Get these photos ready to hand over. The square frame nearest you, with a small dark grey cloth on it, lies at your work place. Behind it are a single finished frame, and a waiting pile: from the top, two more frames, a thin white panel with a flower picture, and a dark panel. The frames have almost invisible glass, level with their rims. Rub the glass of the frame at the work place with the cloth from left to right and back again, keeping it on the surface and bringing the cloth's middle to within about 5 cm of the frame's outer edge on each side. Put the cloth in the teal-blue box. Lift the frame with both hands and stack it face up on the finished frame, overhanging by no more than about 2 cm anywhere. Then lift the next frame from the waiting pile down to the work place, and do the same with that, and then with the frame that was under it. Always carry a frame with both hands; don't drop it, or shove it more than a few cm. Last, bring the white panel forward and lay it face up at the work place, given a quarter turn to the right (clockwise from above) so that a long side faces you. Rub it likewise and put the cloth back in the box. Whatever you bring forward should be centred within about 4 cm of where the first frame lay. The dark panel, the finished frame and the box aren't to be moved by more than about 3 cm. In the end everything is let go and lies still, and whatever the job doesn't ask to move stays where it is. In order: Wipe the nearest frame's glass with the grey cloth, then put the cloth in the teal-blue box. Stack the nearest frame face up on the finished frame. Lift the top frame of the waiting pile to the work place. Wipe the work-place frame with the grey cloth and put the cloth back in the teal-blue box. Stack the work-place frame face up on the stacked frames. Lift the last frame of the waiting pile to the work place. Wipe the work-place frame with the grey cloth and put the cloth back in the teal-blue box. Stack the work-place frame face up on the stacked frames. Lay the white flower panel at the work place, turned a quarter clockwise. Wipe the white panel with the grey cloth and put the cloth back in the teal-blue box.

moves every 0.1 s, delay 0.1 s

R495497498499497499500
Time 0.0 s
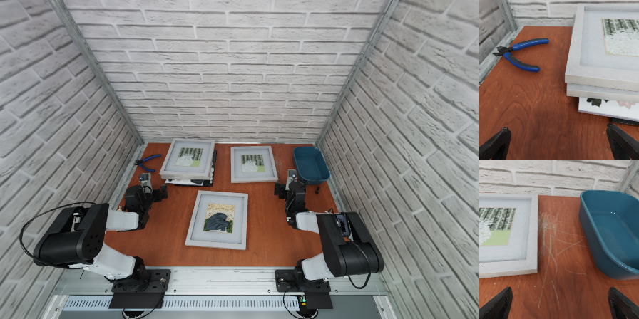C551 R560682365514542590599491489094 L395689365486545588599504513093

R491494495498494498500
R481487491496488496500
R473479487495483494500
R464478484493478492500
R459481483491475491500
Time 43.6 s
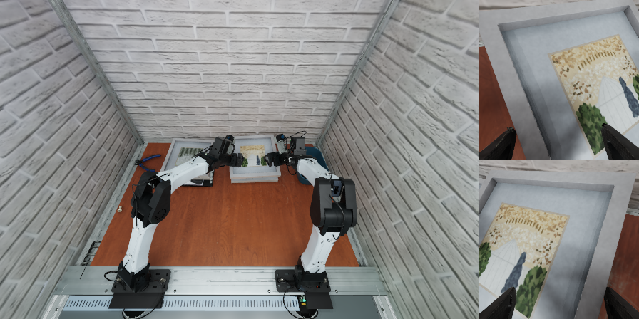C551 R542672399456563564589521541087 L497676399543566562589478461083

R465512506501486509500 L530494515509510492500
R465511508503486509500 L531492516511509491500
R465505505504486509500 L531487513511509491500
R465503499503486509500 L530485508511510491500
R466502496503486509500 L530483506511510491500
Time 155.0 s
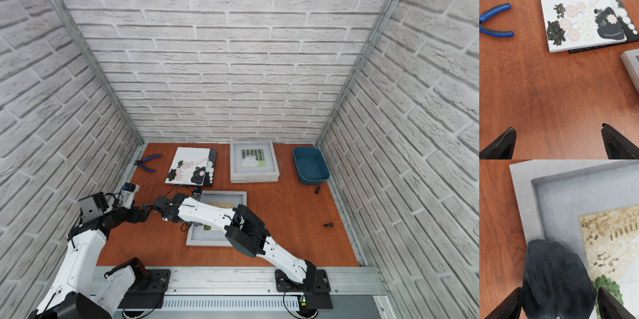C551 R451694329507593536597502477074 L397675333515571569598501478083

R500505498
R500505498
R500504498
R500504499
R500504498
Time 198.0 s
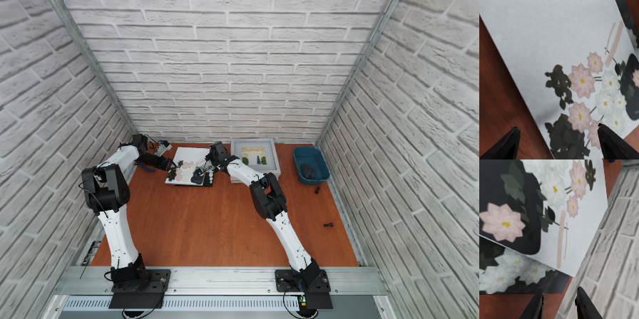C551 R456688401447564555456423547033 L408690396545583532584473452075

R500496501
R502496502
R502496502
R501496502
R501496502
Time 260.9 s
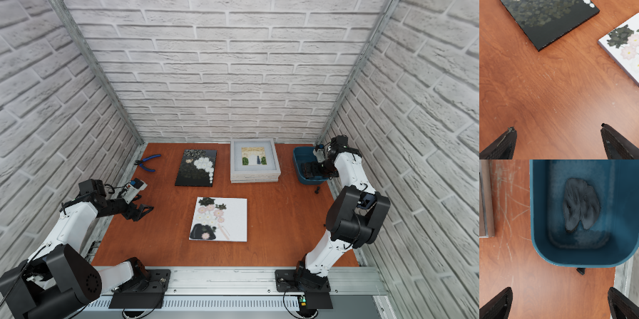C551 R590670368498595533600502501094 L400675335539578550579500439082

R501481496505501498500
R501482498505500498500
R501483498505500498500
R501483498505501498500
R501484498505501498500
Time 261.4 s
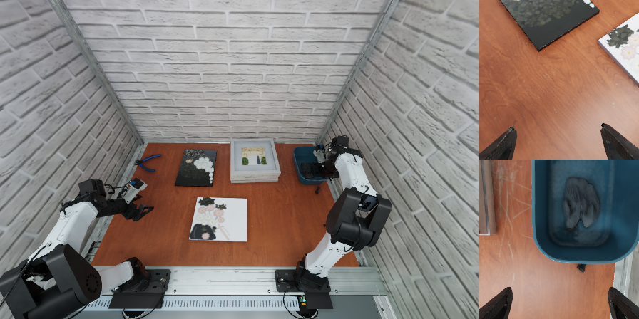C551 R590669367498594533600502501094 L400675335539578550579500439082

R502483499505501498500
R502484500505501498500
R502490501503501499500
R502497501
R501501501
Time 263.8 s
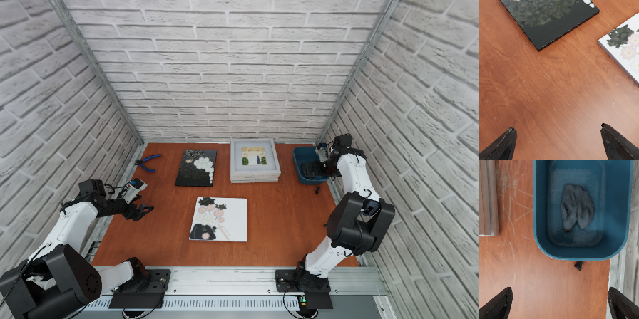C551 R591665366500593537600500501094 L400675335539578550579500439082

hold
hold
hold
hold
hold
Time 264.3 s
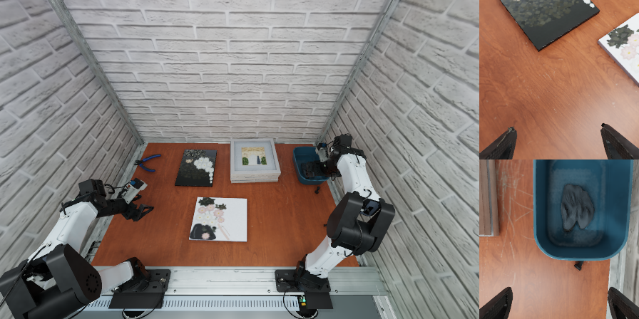C551 R591665366500593537600500501094 L400675335539578550579500439082

hold
hold
hold
hold
hold
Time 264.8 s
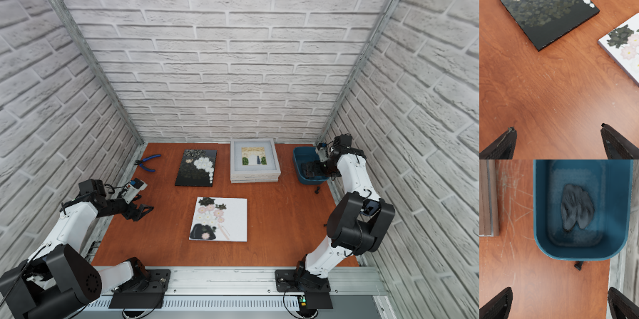C551 R591665366500593537600500501094 L400675335539578550579500439082

done
